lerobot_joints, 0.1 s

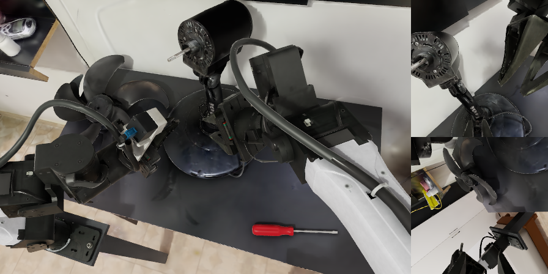R joints 34 81 66 -35 -32 84, 257 -26 321, 16 76 -63, -54 -47 -70, 29. L joints -61 60 33 9 -30 13, 239 49 333, 84 -49 -25, -55 -76 -35, 7. Camera 31 -144 781, 39 24 -89, 27 -95 -14
{"right_j1.pos": 34.0, "right_j2.pos": 80.7, "right_j3.pos": 66.2, "right_j4.pos": -34.7, "right_j5.pos": -32.2, "right_j6.pos": 84.3, "right_grip.pos": 32, "left_j1.pos": -61.3, "left_j2.pos": 60.0, "left_j3.pos": 33.4, "left_j4.pos": 9.3, "left_j5.pos": -29.8, "left_j6.pos": 12.5, "left_grip.pos": 7}

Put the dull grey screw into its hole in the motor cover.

{"right_j1.pos": 31.9, "right_j2.pos": 78.2, "right_j3.pos": 68.6, "right_j4.pos": -36.8, "right_j5.pos": -34.5, "right_j6.pos": 82.6, "right_grip.pos": 33, "left_j1.pos": -62.4, "left_j2.pos": 61.5, "left_j3.pos": 37.9, "left_j4.pos": 5.7, "left_j5.pos": -34.6, "left_j6.pos": -4.2, "left_grip.pos": 0}
